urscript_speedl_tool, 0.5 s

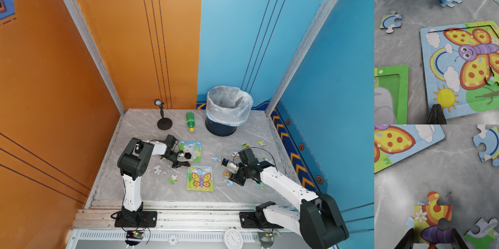R 244 843 323, -32 92 21, 53 -2 85, 39. L 3 878 405, 79 59 -19, -24 0 -97, 0. Camera 897, 0 77 64, 100 1 0

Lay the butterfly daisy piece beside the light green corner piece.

speedl(in_tool([0.089, -0.102, 0.055, 0.23, -0.02, -0.43]), a=5) # right
rq_move(157) # right
speedl(in_tool([-0.001, 0.000, 0.001, 0.00, 0.00, 0.00]), a=5) # left
rq_move(255) # left
